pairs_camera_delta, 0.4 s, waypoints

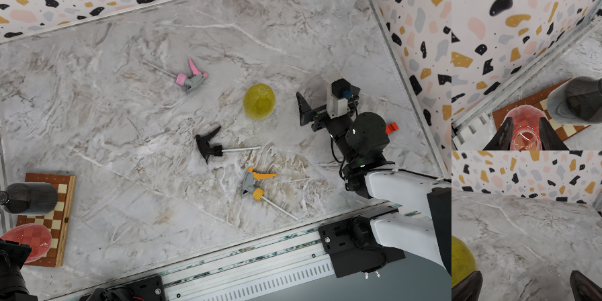R 223 -149 705, -34 -84 42, 93 -37 0, 92. L -470 196 580, -69 -26 68, 47 -87 14, 27. Camera 764, 0 -18 -98

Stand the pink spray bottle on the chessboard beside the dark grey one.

R: position x=+0 y=+0 z=+0 | L: position x=+1 y=+4 z=+7 rotation rx=-0.7 ry=-0.1 rz=+0.4 grip=-8
